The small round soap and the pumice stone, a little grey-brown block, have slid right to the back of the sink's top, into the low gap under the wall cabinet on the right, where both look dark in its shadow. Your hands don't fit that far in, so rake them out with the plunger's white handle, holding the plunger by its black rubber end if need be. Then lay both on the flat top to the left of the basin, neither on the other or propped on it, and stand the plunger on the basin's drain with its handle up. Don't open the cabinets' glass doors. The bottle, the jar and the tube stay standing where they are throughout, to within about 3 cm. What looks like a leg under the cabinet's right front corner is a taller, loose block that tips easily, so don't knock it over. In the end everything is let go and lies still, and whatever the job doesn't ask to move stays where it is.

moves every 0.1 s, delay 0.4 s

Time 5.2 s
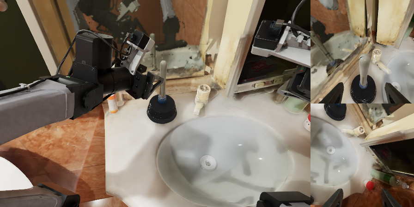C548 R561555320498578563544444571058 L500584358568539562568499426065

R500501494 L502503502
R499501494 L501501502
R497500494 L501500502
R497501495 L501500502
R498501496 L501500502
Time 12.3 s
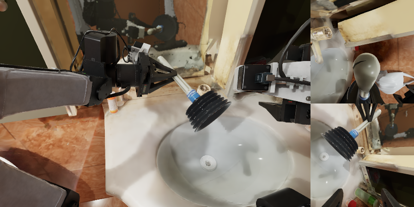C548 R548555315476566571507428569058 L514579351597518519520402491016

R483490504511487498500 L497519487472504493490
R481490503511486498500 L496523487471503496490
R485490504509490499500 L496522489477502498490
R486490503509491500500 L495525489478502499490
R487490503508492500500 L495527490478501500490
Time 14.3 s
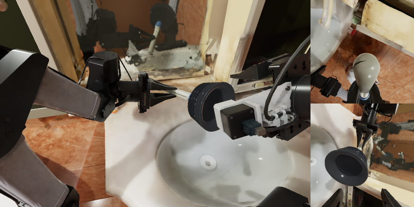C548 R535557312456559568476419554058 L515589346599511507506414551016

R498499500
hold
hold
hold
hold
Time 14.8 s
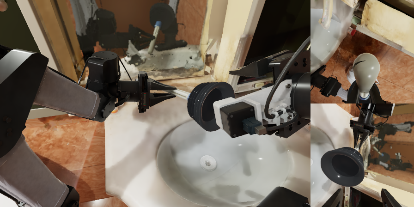C548 R534555313455556569476418552058 L514589346599511507506415552016

hold
hold
hold
R497505507500500500494
R494510514500499500494
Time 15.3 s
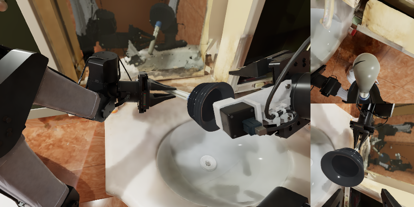C548 R534555313454556569476418552058 L514590346599511507506415552016

R492515520500498501495
R491519523
R492513516
R491509514502497501500
R493508514502498501500
R495511515
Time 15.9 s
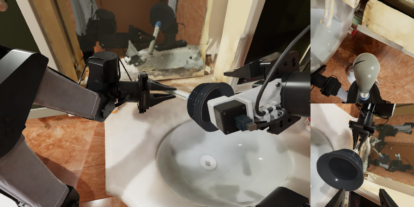C548 R533558316454557568476418552052 L514590346599512507506415552016

R497510511
R497509510501499500495
R498508509501499500495
R499509509
R498509509
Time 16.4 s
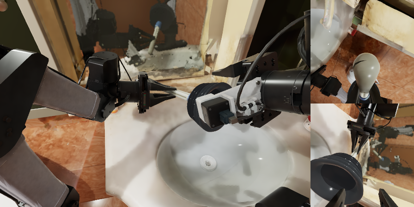C548 R530561321451556567475417551051 L514590346599512507506415552016

R498510509
R499510509
R500509506
R501507504
R502505503
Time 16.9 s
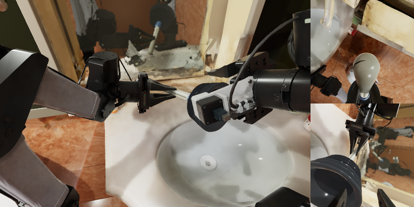C548 R528563324450555567474417549047 L514590346599512507506415552016

R502506502
R502506502499501500460
R503506502499501500460
R503505501499501500474
R502500502500501500489
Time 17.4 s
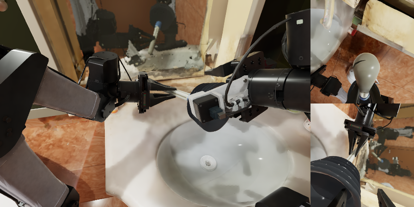C548 R528563326450554567474416549047 L514590346599512507506415552016

R501500502500501500489 L501498499
R501500502500501500489 L501498499
R501500501
R501500501
hold
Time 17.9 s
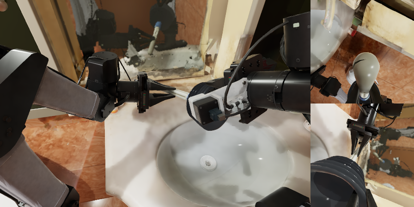C548 R528565326450556566474417550012 L514590346599512507506415553016

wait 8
R507508498497503497490 L500499500501501500540
R513517495493505493490 L500499500501501500540
R520519490491508491490 L500499500500501500540
R525518484489509489490 L500500501499500500531
R528515480488510489490 L500500501498500500526
R529510478489510489490 L500501501498499500512
R532502476489512490490
R535497473489513490490
R536494475490515491490
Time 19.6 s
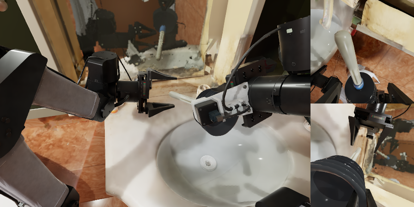C548 R533570325460564566473423558012 L514589346599511506507414551078

R536494477491516492490
R534496482494517494490
R532497486497517496490
R529497491502516499490
R526494495506514501490
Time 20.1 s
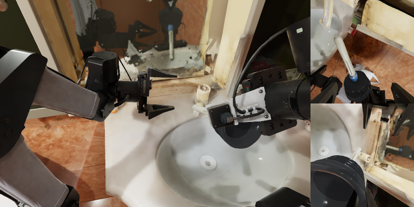C548 R543571320477574563477432570012 L514589346599511506507414551084

R524498497508512502490
R520502498509510503490
R517503501511508503490
R513502504513506502490
R512501507515503502490
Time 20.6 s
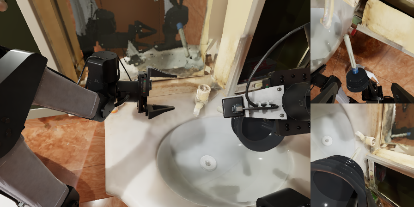C548 R554571319493575566493434575012 L514589346599511506506415552084

R511500509517502501490
R511500511518500500490
R507501512519496498490
R504501513519494497490
R501500514518492495490
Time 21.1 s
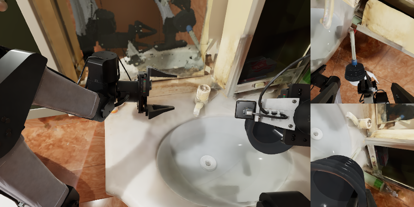C548 R565576319507567574510426566012 L514589346599511507506415552084

R495498515518489494490
R494497516518489493490
R494497516518489493490
R494496516518489493490
R495495516519490492490
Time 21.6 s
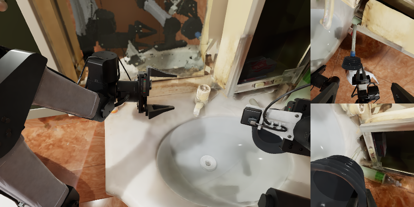C548 R573584322515556582515417554012 L514589346599512507506415552084

R494494516519489492490
R494496512515491493490
R495496507510493494490
R494495504507493495490
R494496503505494495490
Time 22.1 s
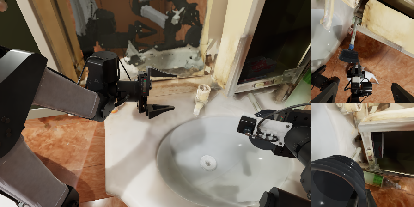C548 R575591326514544589510410543012 L514589346599511507506415552084

R494498502504495496490
R493498502504494496490
R494497501504495496490
R494496501504495496490
R494496501503495496490
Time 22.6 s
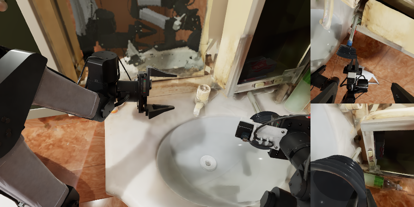C548 R576596328514540591508408539012 L514589346599511507506415552084

R495495502503495497490
R495494502503495497490
R494493502504495497490
R492492503504494497490
R492491503504494497490
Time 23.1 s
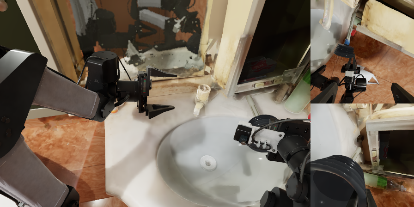C548 R576599327515540590509409540012 L514589346599511507506415552084

R492490503504494496490
R492490503504494496490
R493490502504495497490
R494492502503496498490
R495494501502497499490
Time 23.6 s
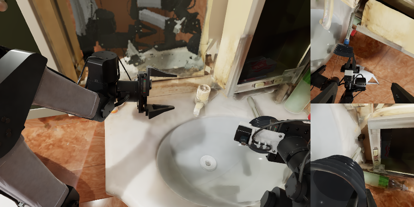C548 R577600327515541590509409540012 L514589346599511507506415552084

R497497501
R499497500
R500497500
R500498500
R501498500
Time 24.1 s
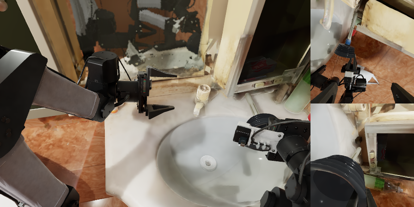C548 R575598328513538592505408538012 L514589346599511507506415552084

R501498500
R501498499
R501498500
R501498500
R501498500
R501498500
R501490505504499498490
R500482510508497497490
R499476514511495496490
R498474517512494496490
R498480518509494497490
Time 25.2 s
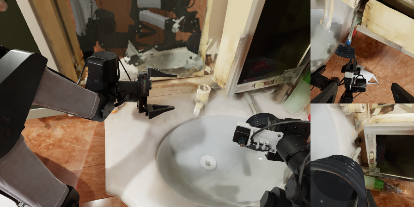C548 R575598328512537592504407537012 L514589346599511507506415552084

R499481520509494497490
R499481521510494497490
R499480522510494496490
R500480522511494496490
R500479522511494496490
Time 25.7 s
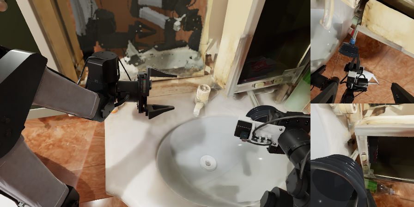C548 R575594332510532594502405532011 L514589346599511507506415552084

R501479522512495495490
R501478522512495495490
R500478522513496494490
R501478522513496494490
R500478522513496494490
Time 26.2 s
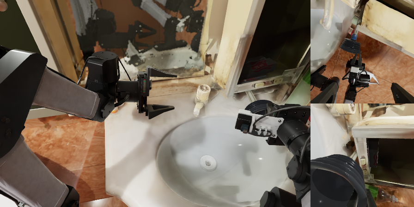C548 R577595337506533594502406533011 L514589346599511507506415552084

R501478522514497494490
R500481521512497495490
R500485520510497496490
R500497512504498499490
R501507505499500501490
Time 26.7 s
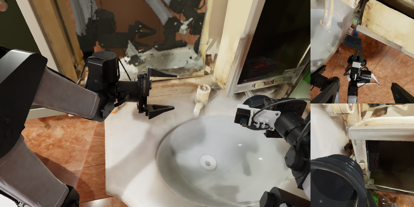C548 R577596344503533594502406533011 L514589346599511507506415552084

R501513501494501501490
R501520500490502502490
R501523501488502502490
R502525501487503501490
R502524501487502501490
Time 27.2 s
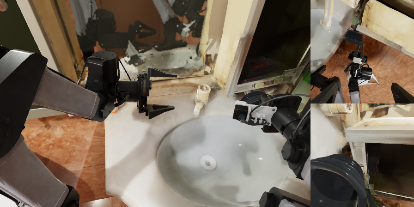C548 R578598348501532595500405532011 L514589346599511507506415552084

R502522502488502500490
R500524498487501501490
R498530492485501503490
R497536481482502504490
R495541473478503505490
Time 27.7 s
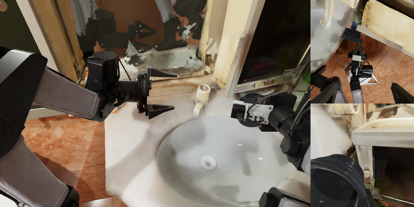C548 R577601350500538592502408538011 L514589346599511507506415552084

R496540468478504505490
R496537465479504505490
R497536464479505504490
R498536464479505504490
R499535464479506504490
